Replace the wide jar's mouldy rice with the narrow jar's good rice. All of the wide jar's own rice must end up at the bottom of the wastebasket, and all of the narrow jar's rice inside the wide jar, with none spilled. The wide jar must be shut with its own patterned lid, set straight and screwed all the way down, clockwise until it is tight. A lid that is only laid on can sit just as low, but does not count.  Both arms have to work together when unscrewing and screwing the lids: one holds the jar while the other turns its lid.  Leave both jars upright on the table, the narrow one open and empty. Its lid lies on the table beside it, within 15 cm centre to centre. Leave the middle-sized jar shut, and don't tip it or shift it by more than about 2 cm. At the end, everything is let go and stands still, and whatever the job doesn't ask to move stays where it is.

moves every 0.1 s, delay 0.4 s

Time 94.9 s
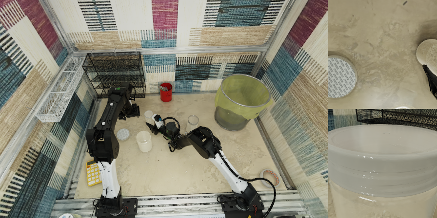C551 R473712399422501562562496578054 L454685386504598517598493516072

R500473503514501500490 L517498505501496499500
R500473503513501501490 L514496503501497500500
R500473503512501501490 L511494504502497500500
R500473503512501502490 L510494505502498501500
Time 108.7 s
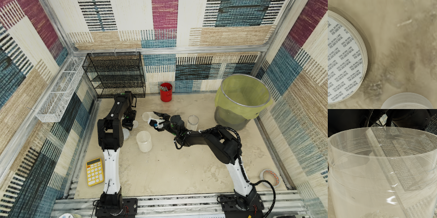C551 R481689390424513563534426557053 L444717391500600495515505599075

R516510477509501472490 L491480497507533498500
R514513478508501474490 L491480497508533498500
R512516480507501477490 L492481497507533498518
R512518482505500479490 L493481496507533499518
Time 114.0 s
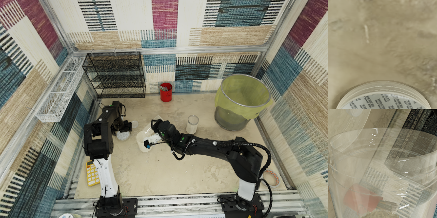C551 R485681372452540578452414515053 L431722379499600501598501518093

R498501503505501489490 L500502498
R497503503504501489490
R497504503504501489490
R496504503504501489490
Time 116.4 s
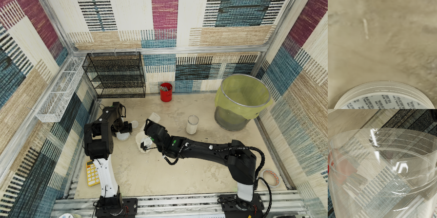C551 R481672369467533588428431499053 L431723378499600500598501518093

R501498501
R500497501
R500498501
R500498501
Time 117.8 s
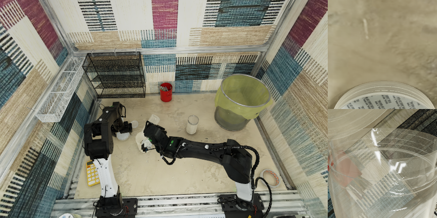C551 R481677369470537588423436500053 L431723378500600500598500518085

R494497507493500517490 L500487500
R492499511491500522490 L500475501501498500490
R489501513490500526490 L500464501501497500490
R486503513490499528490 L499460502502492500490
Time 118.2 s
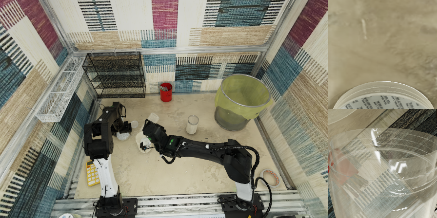C551 R480674370469535588426433501053 L431723378500600500598500518085

R484506512489499530490 L500459501502487500490
R483507512489498530490 L500461499502481500490
R483508511488498530490 L500461498502476500490
R484508512488498530490 L500462499503473500490
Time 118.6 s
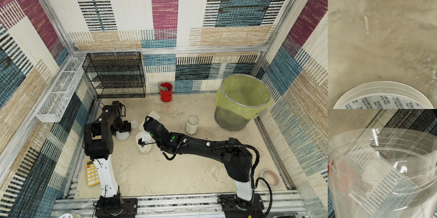C551 R480673375465535587440420508053 L431720378500600499598501520085

R484508512487498531490 L500462499503471500490
R485508511487498531490 L500463500504470500490
R486507511486498531490 L500463500504469500490
R486507511486497531490 L500464499504469500490
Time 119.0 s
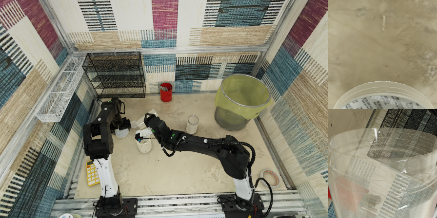C551 R477675379458533584462409517053 L431715378500600497593501538085

R487507511486497531490 L500464499504468500490
R487507511486497530490 L500465499504468500490
R488507510485496530490 L500465499504468500490
R488507509485496530490 L500465499504469500490
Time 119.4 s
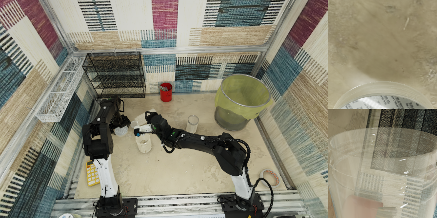C551 R475678384451530582487405528053 L431711378500600496579502562085

R489505508485496530490 L500466498504469500490
R489506508485496530490 L500466497504469500490
R490507507484495530490 L500467497504468500490
R491508507484495530490 L500466497504468500490
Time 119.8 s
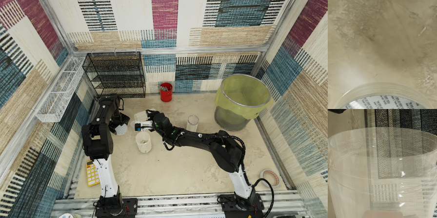C551 R474681389444527578511409539053 L431707379500600496558503582085

R492509506483495529490 L500465497504468500490
R492510504483494529490 L500466496504470500490
R493511503483494529490 L500468495503472500490
R493513502483494529490 L501470495503475500490
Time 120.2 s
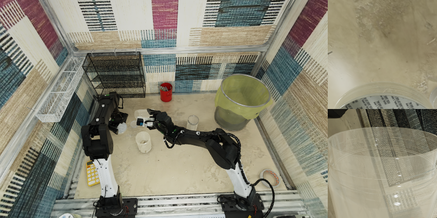C551 R473684392438523575533420551053 L432704379500600497532503595085

R494515502482494528490 L500471495503478500490
R495517501482493527490 L500474495503485500490
R496518500482493527490 L500477494503491500490
R497518500482493527490 L500478495503495500490
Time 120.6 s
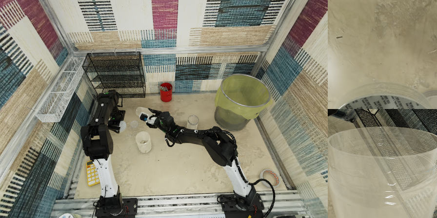C551 R472687396432517572550439561053 L432700379501600497507503600085

R497520499482493527490 L500478495503497500490
R497522498482493525490 L500478495503497500490
R497523498483493524490 L500478496503498500490
R497525497486493521490 L500480497503499500490
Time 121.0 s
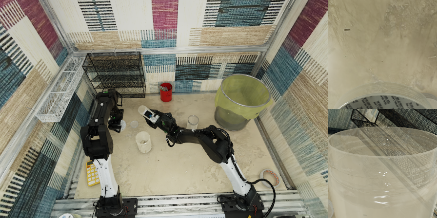C551 R472692398428511568561463570053 L432699379501600497495503600085

R497524497489494518490 L500486498
R497515497493494513490 L500495498
R496510497496495509490 L500502498
R496506497499496507490 L500504500
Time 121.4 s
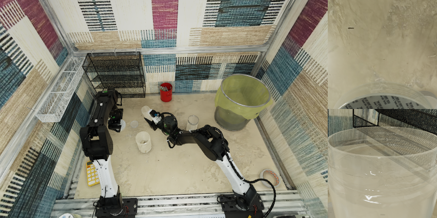C551 R472700399425506565564487575053 L432695379500600499494501600085

R496507497500496505490 L500504501
R497513496500496503490 L500504501
R498514496499497502490 L500504501
R498512496499497502490 L500504501
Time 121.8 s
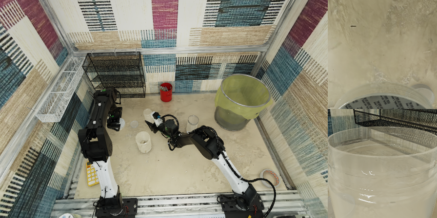C551 R472706399423503564564497577053 L432692378501600500493500600085

R498510497499497502490 L500504501
R497510497499497502490 L500504501
R497511497499497502490 L500504501
R498509497499497502490 L500504501
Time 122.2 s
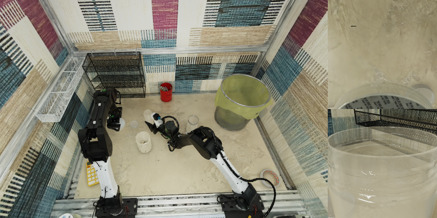C551 R472710399423503564564497577053 L432692378501600500493500600084

R498507496499497502490 L500503501
R498504496499497502490 L500503501
R498503497499497502490 L500503501
R498504497499497502490 L500503501
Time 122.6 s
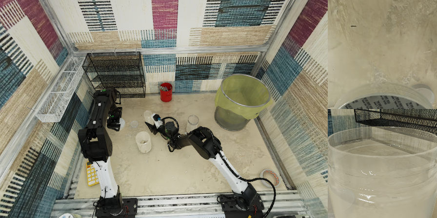C551 R472712399423502564564497577053 L432692378501600500493500600084

R498504497499497502490 L500502501
R498504497499497501490
R499503497
hold
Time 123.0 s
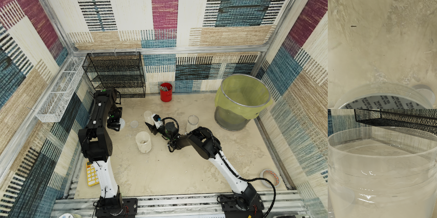C551 R472712399423501564563497577053 L432693378501600500493500600084

hold
hold
hold
hold
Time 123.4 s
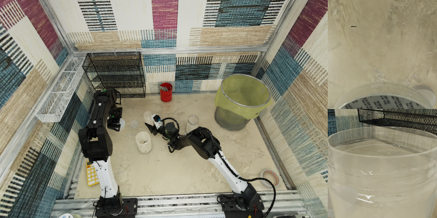C551 R472712398421501562562499579053 L432693378501600500493501600084

R501501500500501500519
R501502500500501500519
R501501501500501500517
R501503500
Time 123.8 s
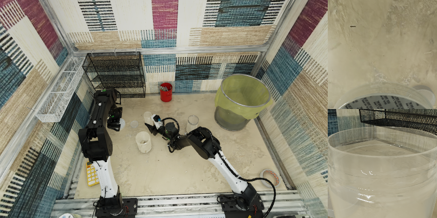C551 R471712398421501561561499579053 L432693378501600500493500600084

R501503500
R501503500
R502502498
R504501497499500499500
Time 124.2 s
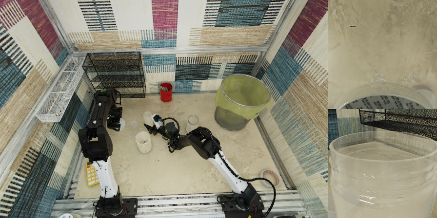C551 R471712398421500561561499579071 L432693378501600500493500600084

R508498493498501498500
R511492491498501498500
R515477489499502498500
R516461489499502498500
R520454484 L504498498
R523451479501502499500 L509496496
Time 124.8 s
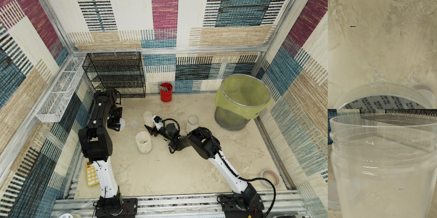C551 R473716396421504561561500579071 L432693378501600500493500600084

R526459473500501499500 L516493492
R526468468500501498500 L522490488
R524473469 L526487486
R521476467502500499500 L532479481
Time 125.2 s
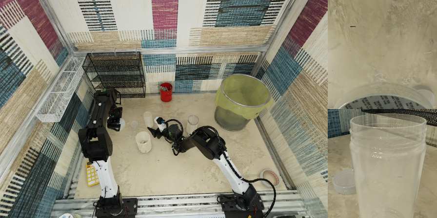C551 R480710390422509562562500579071 L432693378501600500493500600084

R517475463503499500500 L535473477
R513474460503498501500 L537471473
R505473458504497502500 L539474470
R500473459504497502500 L538478468
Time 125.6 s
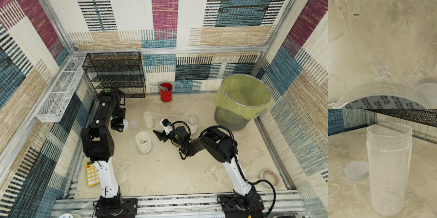C551 R489707381423515562563501578071 L439694377501600498494502600084

R497476459504497502500 L537482467499497500490
R494478458504498502523 L532487469500496500490
R493479462504498502523 L525491473500496500490
R493480468503499503513 L519493477500496500490
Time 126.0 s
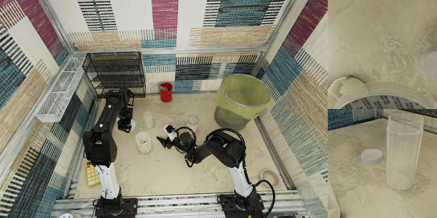C551 R493706368421517559560501580071 L452688371501600500496500600084

R495480475503500503500 L515493483502497500490
R498481486503501503500 L509493488502498500490
R499482488503501503500 L507495490503498500490
R499482488502501503500 L505497492503499500490
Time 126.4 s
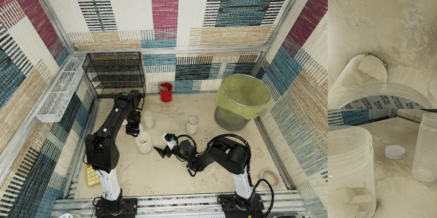C551 R490705355419518555556500583093 L461687364501600498495502600084

R498483486502500503500 L505499491
R497482486502500503500 L506498492503500500490
R498483488502500503500 L505496493504499500490
R499484489502500503500 L505496493504499500490
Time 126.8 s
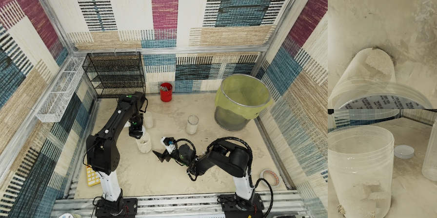C551 R489704351419518556556499583093 L464689362501600497493503600084

R498484489502500503500 L505496493504499500490
R498483489502500503500 L504496494503500500490
R499483492502500504500 L503494495503500500490
R500483495502501504500 L501492496503500500490
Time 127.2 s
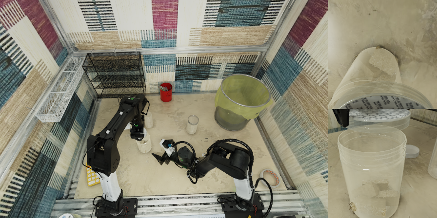C551 R488704347418518555556499583093 L465691360501600497493503600084

R501484497502501504500 L501492495
R501484497502501503500 L500492494
R501485496501500503500 L500492494
R500485496501500503500 L500492495
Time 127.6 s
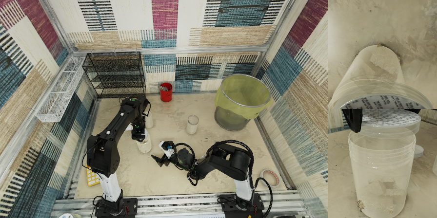C551 R487704345418518554555499583093 L466692360501600498493503600084

R500487497 L500494498
R500493498 L499498499
L498501499
L499501499
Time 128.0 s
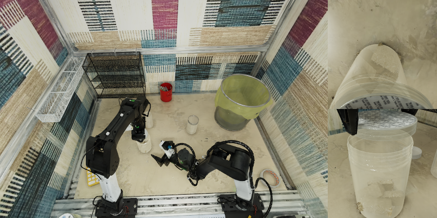C551 R488702345418516555556499583093 L467690359501600499493501600084

L499501499
L499501499
L499501499
hold
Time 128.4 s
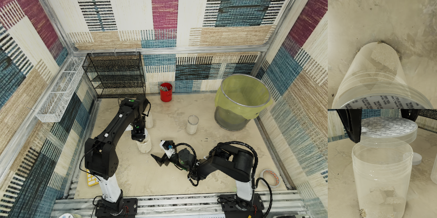C551 R488700345418515555556499583093 L467689359501600500493500600084

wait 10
R498501501 L501502499
R496502502 L502502499
R492505505501500501500 L502503498
R489507507 L503503498
R481514512503501503500 L503503498
R476520516503502504500 L504502499
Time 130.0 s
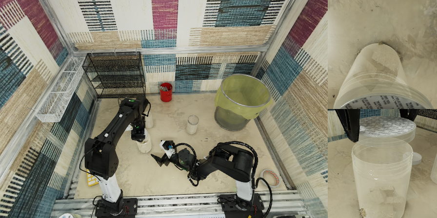C551 R488700344418515555556499583093 L466690359501600500493500600084

R471526520504502505500 L504501500
R471525520505503506500 L504500501
R477516517505502507500 L504499502503499499490
R480509515505502506500 L504498502503499498490
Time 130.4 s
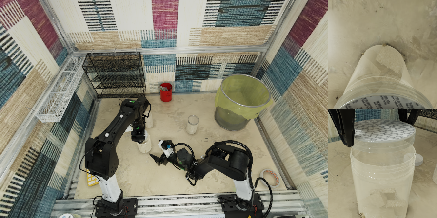C551 R483703347418513556556500583093 L467691357500600498493502600084

R482503514505502506500 L504498502504499498490
R482502515505503505500 L504498502504500498490
R488506511503502503500 L504496503504500498490
R491510509502502501500 L504495502504500498490
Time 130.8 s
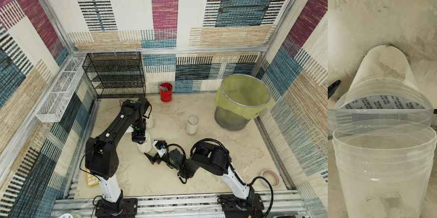C551 R476711352418509557557500582093 L467692357500600497493503600084

R492510508 L504495502504500498490
R491510509502502500500 L504496502504500498490
R491510509 L504496502503499499490
R493512507 L503497502
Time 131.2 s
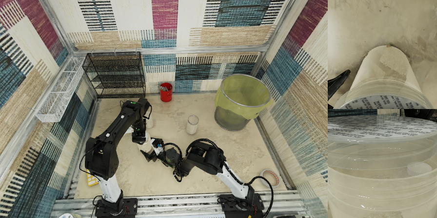C551 R471710355419503559559500581093 L467693356500600497493503600084

R493514507 L502499501
R493516507501502498500 L502499502
R494517506501502497500 L501499502
R497518505500502497500
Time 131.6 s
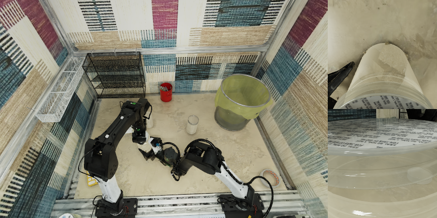C551 R469708357420500559559501580093 L468692356501600499493501600084

R499516503500501496500
R498515502500500497500
R498515501500500497500
R498515501500500497500
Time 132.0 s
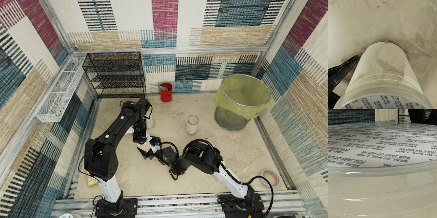C551 R467709358420499560560501580093 L468692357501600500492500600084

R498513501500500497500
R499509501501500498460
R499503500501500499460
R499500500501500500460
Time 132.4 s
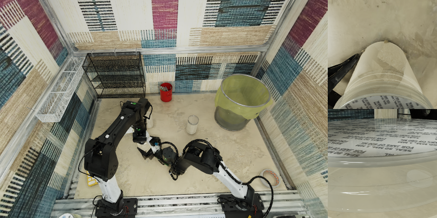C551 R467710358420500560560501580093 L468692357501600500492500600084

R500499500500500500460
R500500500500500500460
hold
hold
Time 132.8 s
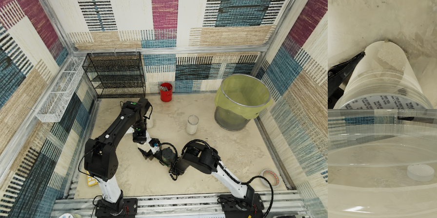C551 R467713358420501560560499580082 L468692357501600500492500600084

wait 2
L501502500
L502506500
L501510500
L500513500
L499512499
L499511499
L500513500499500500490
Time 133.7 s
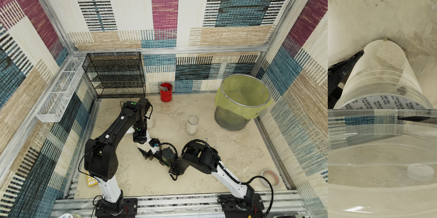C551 R467713358420501560560499580082 L469692357501600501493499600085

L499512501
L499512500498500501490
L499512500497500501490
L499512500497500501490
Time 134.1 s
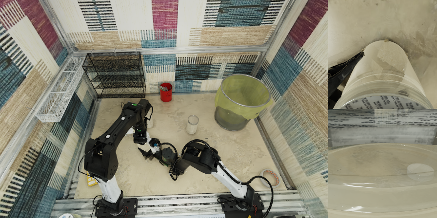C551 R467713358420501560560499580082 L469694357501600500493500600085

L499512500497500501490
L499512500497500501490
L499512500497500501490
L499511500497500501490
L500510500
L500508500
L500508500
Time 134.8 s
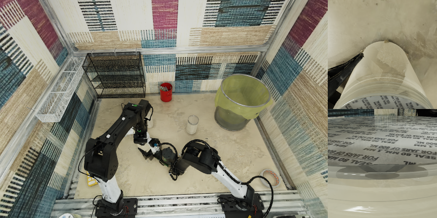C551 R467713358420501560560499580082 L469695357501600500493500600085

L500508500
L500508500
L500507500
L500508500
L500508500
L500508500
L500508500
L500508500
L500506500498507500490
L500503500499514500490
L500504500499524501490
L500504500499530501490
L500504500499547501490
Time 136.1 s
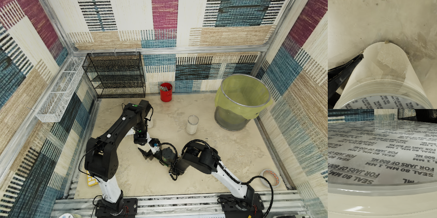C551 R467713358420501560560499580082 L469696357501600500493500600085

L499504500499561501490
L500504500499572501490
L500504500500578501490
L500504500500580501490
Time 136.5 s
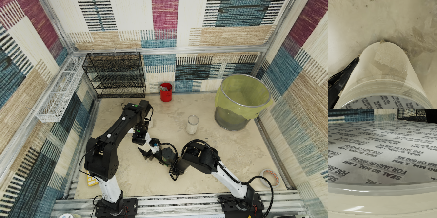C551 R467713358420501561561500580082 L469696357501600499518500598085

L499504500500582501490
L500504500499560501490
L500504500499539500490
L500504499499523500490
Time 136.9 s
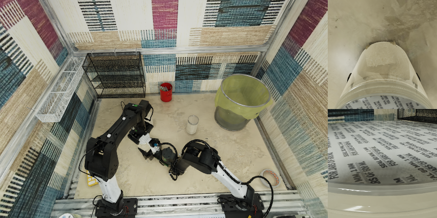C551 R467713358420501561561500580082 L468696356500600499576501565085

L500504499499514500490
L500504499499512500490
L500504499499512500490
L500504499499511500490
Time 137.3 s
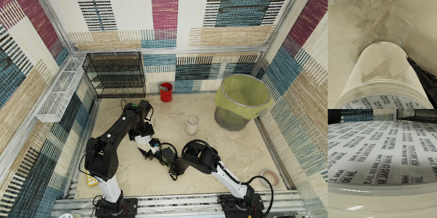C551 R467713359421501562562500579082 L468696356499600500596501528085

L500504499499511500490
R499500498 L500504498499511501490
R498500498 L500504498499511501490
R498500498 L500504498499510501490
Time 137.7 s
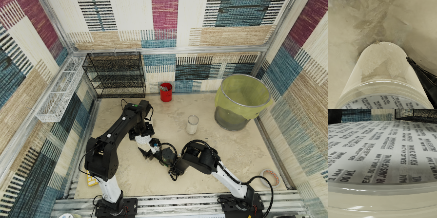C551 R467713359422501562562499578082 L468696356500600500596500527085

R498500498 L499504499499510501490
R498500497 L498504499499510501490
R498500497 L499502499499505500514
R498500497 L500501500500500500510
R498500497 L500498499500494500509
R502500502 L501491500501484499500
R504500504500504500490 L501481502503484499500
R504500505500504500490 L502475502503486498500
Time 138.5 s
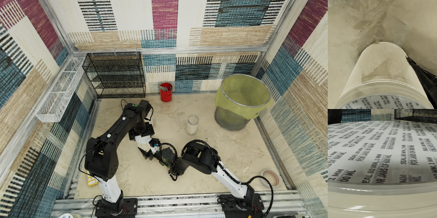C551 R466712358420501560560499580082 L468697356500600499597501523093

R504500505500504500490 L502462501503489498500
R504500505500504500490 L502452501502490498500
R503500504500503500490 L502448500502491498500
R502500503 L501449497501491498500
